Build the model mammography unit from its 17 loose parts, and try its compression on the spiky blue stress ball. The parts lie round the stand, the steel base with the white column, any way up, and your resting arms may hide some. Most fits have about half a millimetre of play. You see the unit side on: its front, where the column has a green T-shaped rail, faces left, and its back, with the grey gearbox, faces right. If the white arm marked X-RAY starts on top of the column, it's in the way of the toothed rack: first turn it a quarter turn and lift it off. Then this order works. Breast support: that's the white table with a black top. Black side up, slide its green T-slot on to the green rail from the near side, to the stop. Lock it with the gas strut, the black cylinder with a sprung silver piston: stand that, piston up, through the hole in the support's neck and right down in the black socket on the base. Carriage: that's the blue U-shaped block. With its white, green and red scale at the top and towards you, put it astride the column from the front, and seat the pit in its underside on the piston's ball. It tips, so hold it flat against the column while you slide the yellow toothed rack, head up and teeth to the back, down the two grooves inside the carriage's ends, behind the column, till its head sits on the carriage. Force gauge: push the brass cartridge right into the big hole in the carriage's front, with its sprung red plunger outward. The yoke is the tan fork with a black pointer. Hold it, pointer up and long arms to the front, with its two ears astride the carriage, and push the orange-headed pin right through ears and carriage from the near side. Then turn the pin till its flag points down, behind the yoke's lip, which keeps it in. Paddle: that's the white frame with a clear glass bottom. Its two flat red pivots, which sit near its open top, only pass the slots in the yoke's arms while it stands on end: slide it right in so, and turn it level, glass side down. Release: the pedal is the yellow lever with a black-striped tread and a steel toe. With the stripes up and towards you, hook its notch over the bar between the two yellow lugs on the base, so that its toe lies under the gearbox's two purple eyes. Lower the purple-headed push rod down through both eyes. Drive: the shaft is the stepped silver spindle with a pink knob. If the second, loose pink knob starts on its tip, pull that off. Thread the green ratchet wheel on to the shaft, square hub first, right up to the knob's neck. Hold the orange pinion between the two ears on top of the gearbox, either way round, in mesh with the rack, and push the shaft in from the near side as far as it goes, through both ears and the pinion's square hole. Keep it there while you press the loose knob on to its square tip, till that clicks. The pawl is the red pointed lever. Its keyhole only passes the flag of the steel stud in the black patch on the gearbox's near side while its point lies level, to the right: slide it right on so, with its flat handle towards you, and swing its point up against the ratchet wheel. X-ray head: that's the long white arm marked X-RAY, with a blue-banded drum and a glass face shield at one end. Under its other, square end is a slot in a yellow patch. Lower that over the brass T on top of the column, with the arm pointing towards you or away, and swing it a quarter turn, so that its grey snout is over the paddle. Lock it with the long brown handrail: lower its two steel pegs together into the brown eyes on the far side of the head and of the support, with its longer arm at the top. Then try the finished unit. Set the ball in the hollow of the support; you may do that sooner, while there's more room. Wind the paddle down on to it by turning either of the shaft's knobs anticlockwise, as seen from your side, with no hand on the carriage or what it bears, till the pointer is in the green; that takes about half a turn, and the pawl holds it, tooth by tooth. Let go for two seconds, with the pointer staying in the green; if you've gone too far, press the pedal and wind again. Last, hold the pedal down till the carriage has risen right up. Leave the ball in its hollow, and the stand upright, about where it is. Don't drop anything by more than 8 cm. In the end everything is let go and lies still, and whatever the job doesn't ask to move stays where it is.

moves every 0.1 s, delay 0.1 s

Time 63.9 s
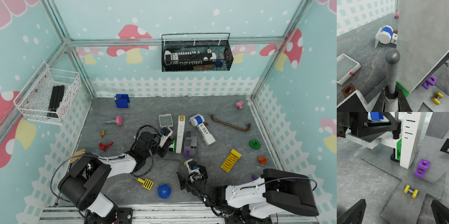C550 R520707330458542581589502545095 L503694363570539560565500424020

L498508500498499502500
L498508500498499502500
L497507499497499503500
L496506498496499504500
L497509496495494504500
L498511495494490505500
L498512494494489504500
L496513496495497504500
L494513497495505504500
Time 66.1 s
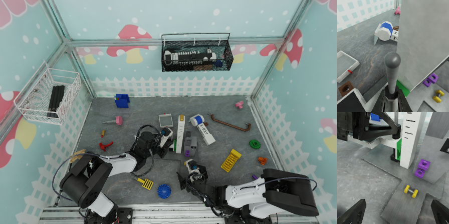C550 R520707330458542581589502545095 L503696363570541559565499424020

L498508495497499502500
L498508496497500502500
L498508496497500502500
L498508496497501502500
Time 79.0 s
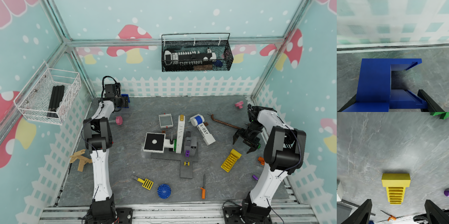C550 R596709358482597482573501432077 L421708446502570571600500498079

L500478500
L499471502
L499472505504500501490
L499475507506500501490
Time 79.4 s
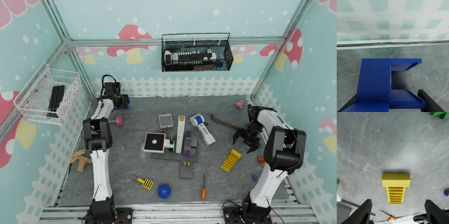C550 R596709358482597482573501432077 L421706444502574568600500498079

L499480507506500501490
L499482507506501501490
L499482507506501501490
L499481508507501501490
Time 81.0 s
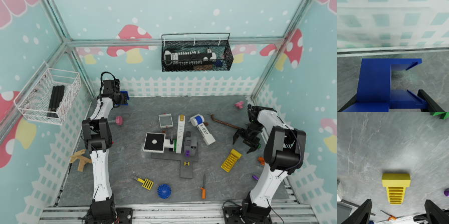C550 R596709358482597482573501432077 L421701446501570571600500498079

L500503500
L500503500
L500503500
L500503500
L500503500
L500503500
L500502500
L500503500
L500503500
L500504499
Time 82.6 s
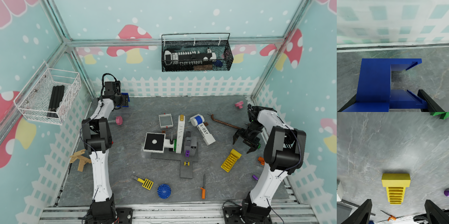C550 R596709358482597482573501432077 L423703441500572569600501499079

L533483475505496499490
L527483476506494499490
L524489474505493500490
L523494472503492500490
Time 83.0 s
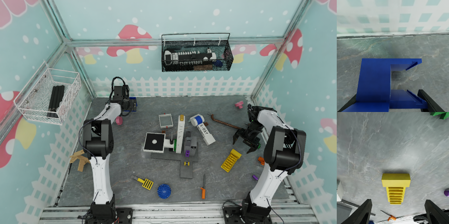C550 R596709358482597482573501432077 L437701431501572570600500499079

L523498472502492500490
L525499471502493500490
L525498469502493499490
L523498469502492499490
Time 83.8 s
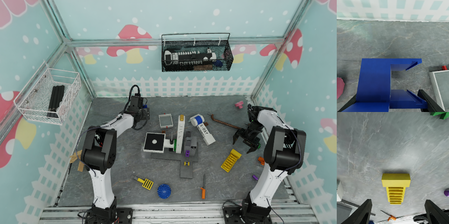C550 R596709358482597482573501432077 L458699412497571571600499505079

L515509472501491501490
L509511476500491501490
L505511480500492501490
L498512486500493501490
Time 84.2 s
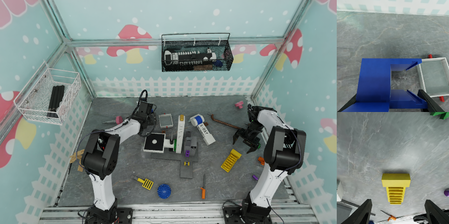C550 R596709358482597482573501432077 L467700404496571571600499508079

L494514491501494502490
L491514494501494502490
L491515495501495502490
L493516495500496502490
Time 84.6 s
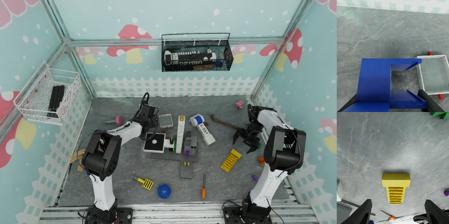C550 R596709358482597482573501432077 L467702403494570571599498511079

L494518495499497503490
L494520494498497503490
L493522494498497503490
L492523493497497504490
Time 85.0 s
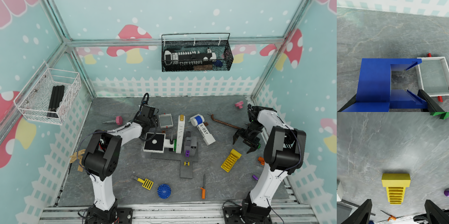C550 R596709358482597482573501432077 L468702403494568573599496511079

L492523493497497504490
L492522493496497504490
L493522493496497504490
L492522492496497504490
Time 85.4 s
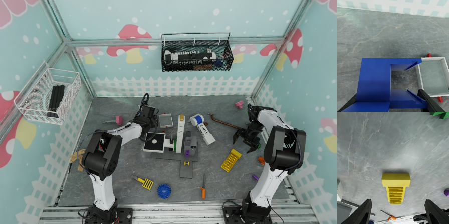C550 R596709358482597482573501432077 L468702403494568573599496511079

L492523492496497504490
L493521493496498503490
L495515495497498502490
L498506498
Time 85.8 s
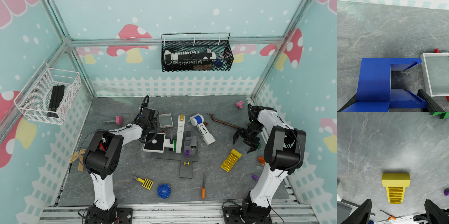C550 R596709358482597482573501432077 L466707402491570571599499513079

hold
hold
L500501500500500500514
L500500500500500500512
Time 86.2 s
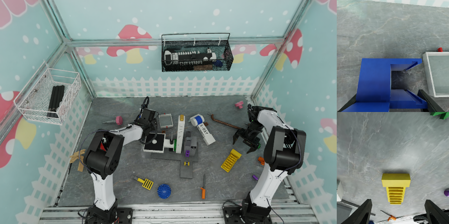C550 R596709358482597482573501432077 L466708401490570571599500514080

L500500500500500500510
L500503497
L500505495496501501500
L500505495496501501500
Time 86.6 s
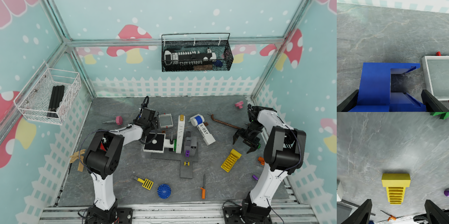C550 R596709358482597482573501432077 L466707403490568573599499515090

L500505496496501501500
L501504496497501500500
L501503498
L502501499
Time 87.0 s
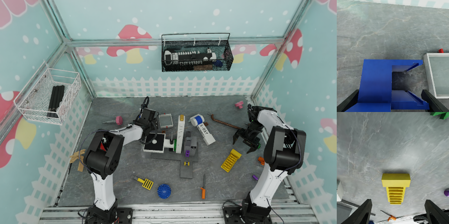C550 R596709358482597482573501432077 L465708401489569571599500515090

L502500500
L502500501
L502499501
L501499502
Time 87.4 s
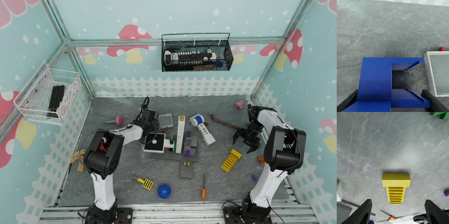C550 R596709358482597482573501432077 L465708401490570570599500514090

L501498502
L501499502
L500499501
hold
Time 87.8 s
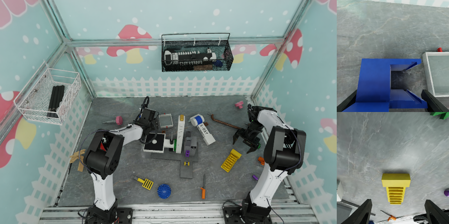C550 R596709358482597482573501432077 L466708401490570571599500514090

hold
L501490490
L502480479500501500500
L495473474498506502500
L486467472496511503500
L481473480494517505487
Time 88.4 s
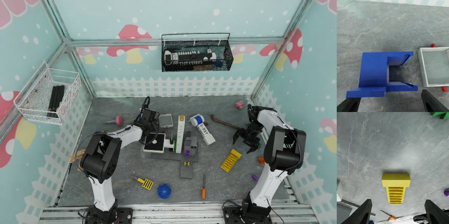C550 R596709358482597482573501432077 L467703397493570571599499510090

L478486484492521506487
L482497488491525507493
L490498490491528506500
L498494494494530504500
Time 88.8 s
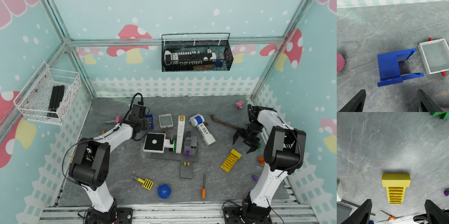C550 R596709358482597482573501432077 L461698395502575566600503493078

L503487500497530502500
L506488504499530500500
L507492505499531500500
L508500505499531500500
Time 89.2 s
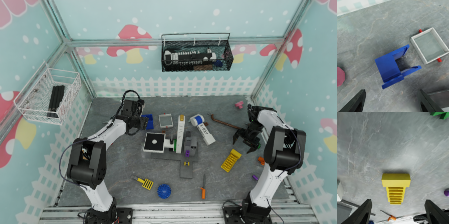C550 R596709358482597482573501432077 L460694396517577562595504468078

L508505503498531500500
L509505500498531499500
L509502499499531499500
L508500496499531498500
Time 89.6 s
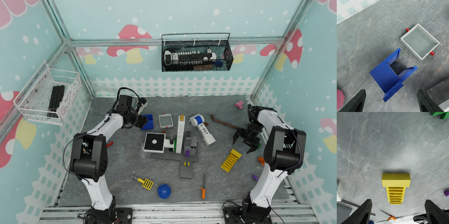C550 R596709358482597482573501432077 L461695400533578554583504444078

L508500493499531497500
L507501490499531496500
L506501488499531496500
L505501489499531495500
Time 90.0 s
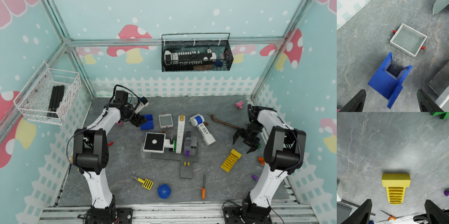C550 R596709358482597482573501432077 L462694401547577543565503424078

L504501491499530495500
L501505495499530494500
L499509496498530494500
L500509492497523494500
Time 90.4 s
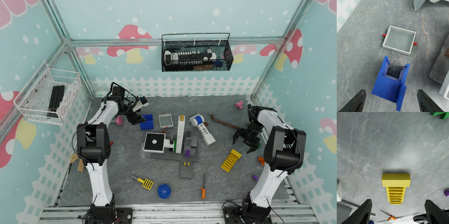C550 R596709358482597482573501432077 L461694404559575531542504409078

L500509488496518494500
L501507486496514494500
L501505492498512494500
L499507494498510495500
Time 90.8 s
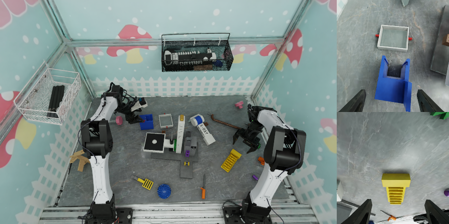C550 R596709358482597482573501432077 L461697405564574520526504404078

L498508494497509495500
L498507495497509495500
L498506495496508495500
L499505493496506495500
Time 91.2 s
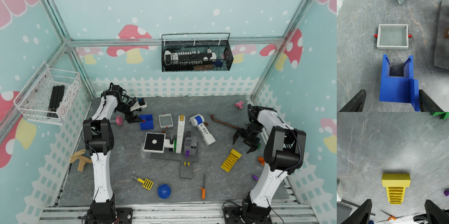C550 R596709358482597482573501432077 L460699407566573516518505402078

L500503490495504495500
L500502489495503495500
L500501491496502495500
L501501492496501495500
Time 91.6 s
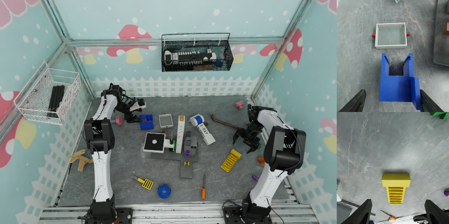C550 R596709358482597482573501432077 L459699407567573513514505401078

L501501492496501495500
L501502493496500496500
L501503495497500497500
L501503496
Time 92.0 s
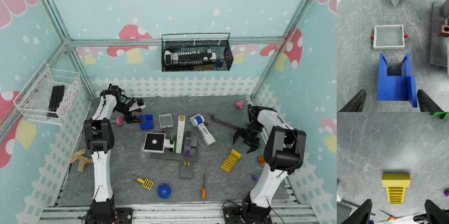C550 R596709358482597482573501432077 L459699406569571512514503401078

L501503497
L500503498
hold
hold
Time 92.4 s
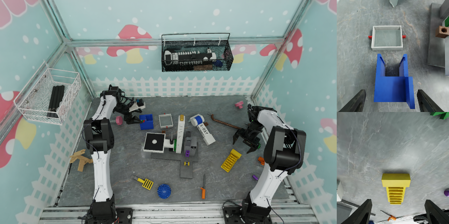C550 R596709358482597482573501432077 L459699405570570510514501401078

L508507501
L515512501500501499500
L520514503
L518508505
L518507506
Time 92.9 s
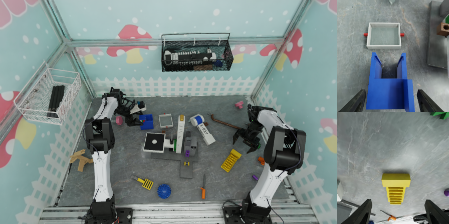C550 R596709358482597482573501432077 L461704404571570509513499401078

L515506506
L512505507
L511504507
L510503506
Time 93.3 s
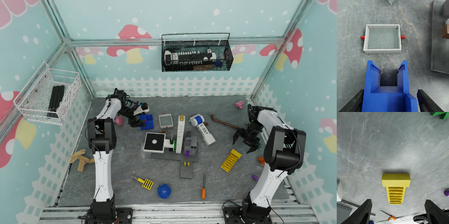C550 R596709358482597482573501432077 L465706404571570509513499401078

L511505505
L511506504
L511506504
L508504504
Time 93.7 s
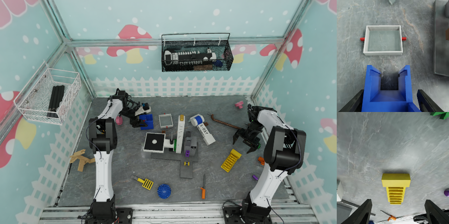C550 R596709358482597482573501432077 L467708404571570509513499401078

L506502504
L505501504
L504501503
L504501503
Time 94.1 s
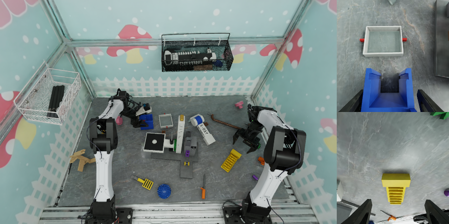C550 R596709358482597482573501432077 L468708405571570509513500401078

L504501502
L503501502
hold
hold
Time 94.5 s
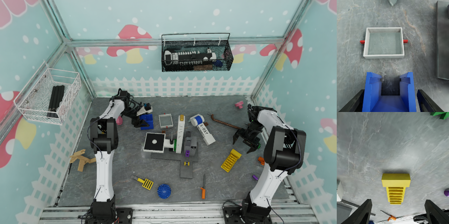C550 R596709358482597482573501432077 L469709405571569510513500401078

hold
L499499501
L499499501
L499499501
L499499501
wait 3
L499499501500500500460
L499499501500500500460
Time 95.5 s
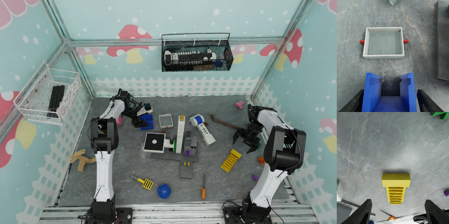C550 R596709358482597482573501432077 L469709405571569510513500401070

L499499500500500500460
L500498500500500500460
L500498500500500500460
L500491499
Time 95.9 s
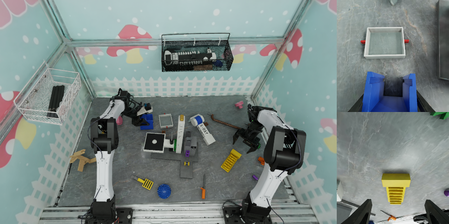C550 R596709358482597482573501432077 L469709406571569510513501401062

L499484499
L498477500
L498471501
L499476500
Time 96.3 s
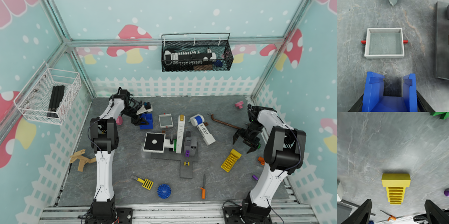C550 R596709358482597482573501432077 L468706406570570509514500401062

L500485498
L500493496
L500494498
L500493500
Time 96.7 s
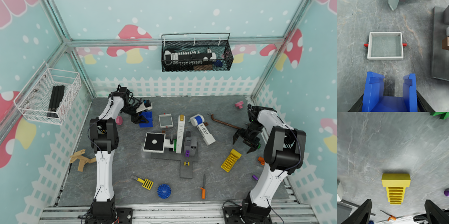C550 R596709358482597482573501432077 L468703406570571509514499401062

L500493500
L500493501
L501493501
L501494501
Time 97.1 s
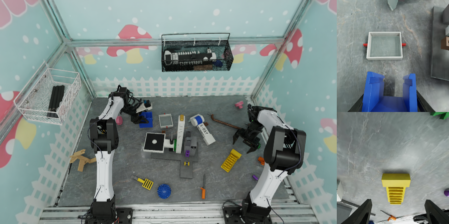C550 R596709358482597482573501432077 L468703405570571509513499401062

L501494501
L501494501
L501494501
L501494501
R498510499 L501494500
R496519499 L501495500
R495525498 L500495500
R496522499499500499500 L500495500
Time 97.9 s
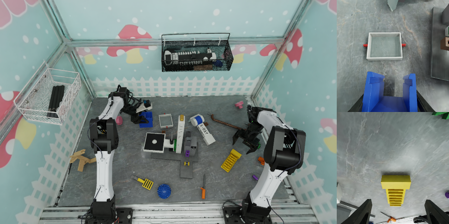C550 R596711358482597482573501432077 L469703405571570509513499401062

R496519501 L500496500
R496517501 L500496500
R496516499 L500496500
R496516498 L500496500
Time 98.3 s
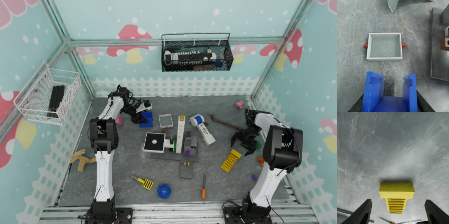C550 R595716358482597482573501432077 L469702405571570509513499401062

R496514499 L500497500
R496513499 L500497500
R496513499
R496513498
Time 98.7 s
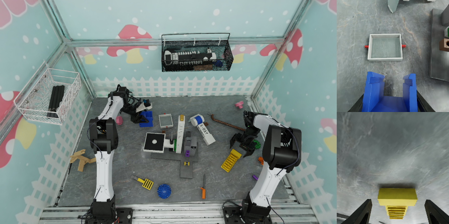C550 R595719357482597482573501432077 L469701405571570509513500401062

R496511498
R496508498
R497506499
R497505498
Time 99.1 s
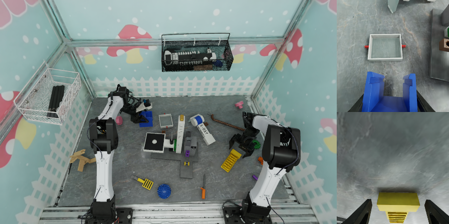C550 R594721357482597482573501432077 L469701405571570509513500401062

R497505497
R497505497
R498504498
R499503499
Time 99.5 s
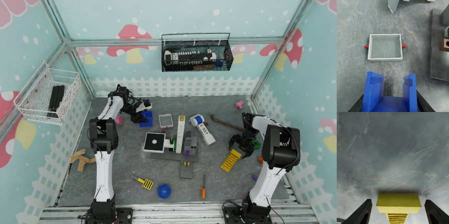C550 R594721357482597482573501432077 L469701405571570509513500401062

hold
hold
hold
hold
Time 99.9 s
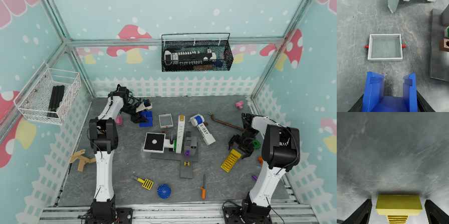C550 R594722357482597482573500431077 L469701405571570509513500401062

R500500500500500501460
R500499500500500501460
R500500500500500501460
R500500500500500500460
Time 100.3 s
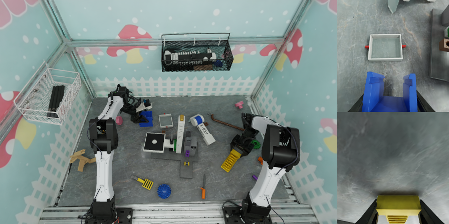C550 R594722357482597482573500432055 L469701406571570509513500401062

R500500500500500500460
R500500500500500501460
R500492500
R500485500
R500477500
R500470500
